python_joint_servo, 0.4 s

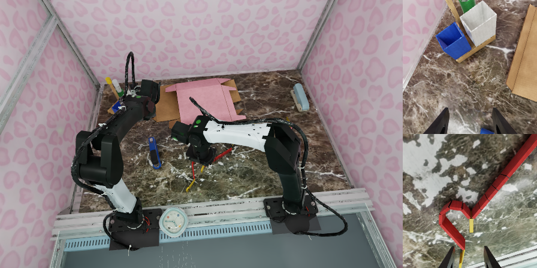R joints 61 115 93 -68 0 88, 186 30 78, -1 0 -100, -45 -89 0, 34. L joints -15 98 75 -41 -33 -29, 409 287 137, 48 44 -76, 43 -87 -23, 49. Camera -164 39 869, 52 -2 -85, -8 -100 -3
right.servo_j([1.062, 2.000, 1.622, -1.194, 0.005, 1.529])
right.gripper.move(0.034)
left.servo_j([-0.257, 1.716, 1.301, -0.715, -0.581, -0.501])
left.gripper.move(0.049)

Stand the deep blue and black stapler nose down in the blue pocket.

right.gripper.move(0.033)
left.servo_j([-0.219, 1.646, 1.276, -1.148, -0.044, -0.425])
